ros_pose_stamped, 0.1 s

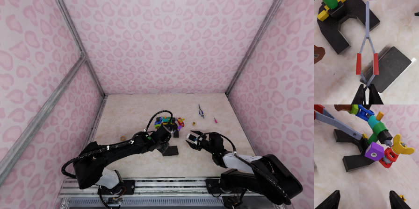R 271 -143 81, 68 62 -40, 72 -47 50, 68. L 218 36 99, 39 -31 -87, -67 -74 -3, 10. Camera -133 67 872, 66 0 -75, -1 -100 -1
right_pose: {position: {x: 0.2706, y: -0.1432, z: 0.0811}, orientation: {x: -0.661, y: -0.513, z: -0.546, w: 0.042}}
right_gripper: {position: 0.0676}
left_pose: {position: {x: 0.2177, y: 0.0360, z: 0.0986}, orientation: {x: 0.900, y: -0.349, z: 0.247, w: 0.079}}
left_gripper: {position: 0.0104}

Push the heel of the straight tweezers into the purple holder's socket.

right_gripper: {position: 0.0673}
left_pose: {position: {x: 0.2129, y: 0.0305, z: 0.0955}, orientation: {x: 0.896, y: -0.341, z: 0.270, w: 0.092}}
left_gripper: {position: 0.0000}
